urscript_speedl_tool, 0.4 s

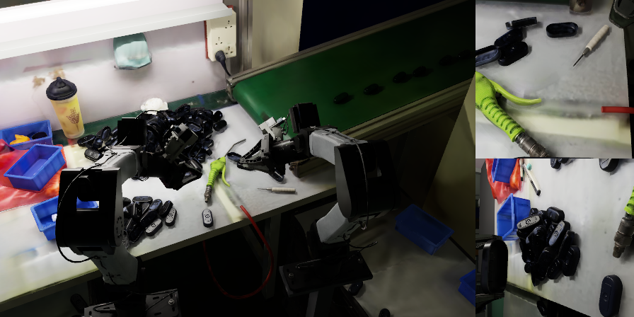R 17 776 866, -89 44 16, 46 87 19, 17. L -119 778 845, 72 52 46, 54 -1 -84, 56. Camera 935, 0 66 75, 100 0 0

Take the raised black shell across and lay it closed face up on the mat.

speedl(in_tool([0.012, 0.050, -0.033, -0.58, 0.04, -0.35]), a=5) # right
rq_move(207) # right
speedl(in_tool([-0.024, -0.001, 0.008, -0.07, -0.55, 0.13]), a=5) # left
rq_move(110) # left
